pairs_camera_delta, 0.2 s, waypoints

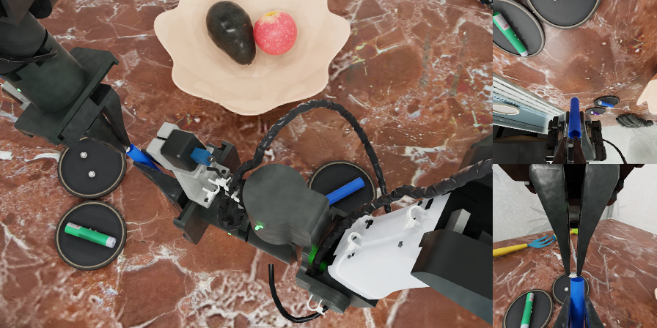R -109 -2 644, -86 -40 30, 49 -82 30, 14. L -135 -23 617, 44 55 71, 48 -81 32, 6. Camera 718, -1 -35 -94

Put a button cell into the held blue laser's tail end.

R: position x=+0 y=+0 z=+0 grip=-7 | L: position x=+1 y=-2 z=+2 rotation rx=+0.6 ry=+0.1 rz=+0.1 grip=-3
